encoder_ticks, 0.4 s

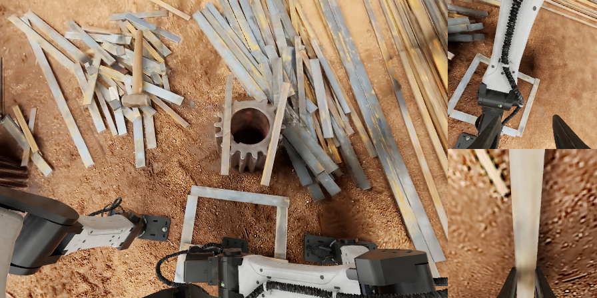R joints 98 101 62 -50 0 10, -45 -1 24, -1 2 -100, 100 -3 -1, 19. L joints -115 88 128 -94 -18 -46, -81 8 395, 3 -64 -77, -90 -35 26, 54. Camera 49 -5 727, 29 9 -95, 12 -99 -6
3167,3197,2751,1480,2047,2161,19,738,3051,3509,981,1849,1528,54

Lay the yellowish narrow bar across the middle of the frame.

3170,3191,2740,1495,2047,2152,0,1117,3002,3445,1008,1995,1619,54
